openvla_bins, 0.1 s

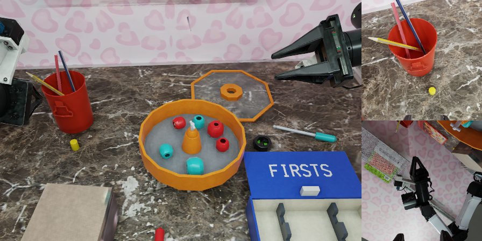R 166 -90 502, -96 19 18, 17 98 -14, 32. L -259 -37 529, 11 -7 99, 98 16 -10, 23. Camera 543, 0 -71 -70

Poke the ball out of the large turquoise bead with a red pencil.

128 128 128 128 128 128 85 128 128 129 127 127 127 64
